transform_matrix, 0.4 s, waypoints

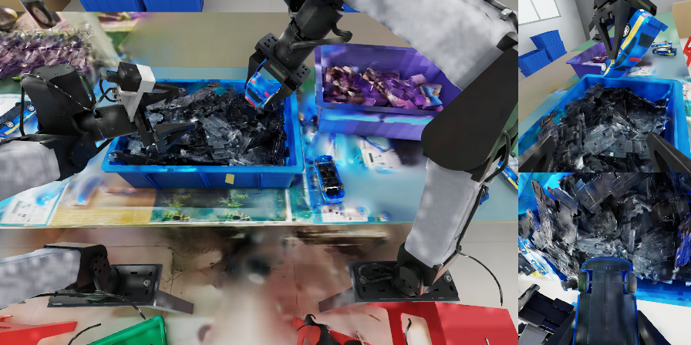R 320 -11 231, 1 53 -85, -44 -76 -48, 50. L 293 150 214, 46 -87 -15, -88 -43 -21, 91. Camera -84 0 556, 54 -2 -84, -1 -100 1
right matrix: 0.898 -0.440 0.009 0.320 -0.379 -0.762 0.526 -0.011 -0.224 -0.476 -0.850 0.231; gripper: 0.050
left matrix: -0.122 -0.879 0.461 0.293 -0.231 -0.426 -0.875 0.150 0.965 -0.213 -0.151 0.214; gripper: 0.091

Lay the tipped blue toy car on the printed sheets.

right matrix: 0.669 -0.690 -0.276 0.314 -0.329 -0.608 0.722 0.027 -0.666 -0.393 -0.634 0.235; gripper: 0.008
left matrix: -0.122 -0.879 0.461 0.293 -0.231 -0.427 -0.874 0.150 0.965 -0.213 -0.151 0.214; gripper: 0.092
